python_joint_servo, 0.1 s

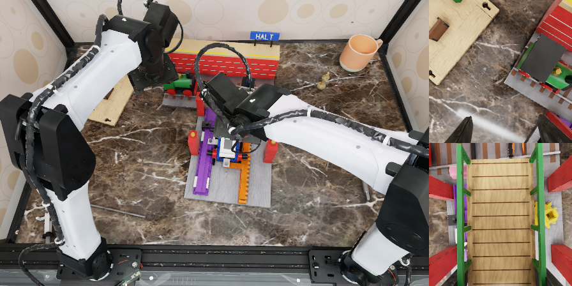R joints 48 105 83 -49 17 55, 319 -35 118, 40 3 -92, -16 -98 -10, 66. L joints -21 119 109 -65 -18 -44, 450 189 147, 33 19 -92, 43 -90 -3, 68. Camera -3 5 702, 43 3 -90, 1 -100 -3
right.servo_j([0.838, 1.841, 1.455, -0.851, 0.295, 0.959])
right.gripper.move(0.066)
left.servo_j([-0.362, 2.071, 1.903, -1.133, -0.308, -0.764])
left.gripper.move(0.068)

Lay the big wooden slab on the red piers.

right.servo_j([0.819, 1.859, 1.422, -0.720, 0.258, 0.913])
right.gripper.move(0.026)
left.servo_j([-0.327, 2.133, 1.926, -1.106, -0.409, -0.880])
left.gripper.move(0.069)
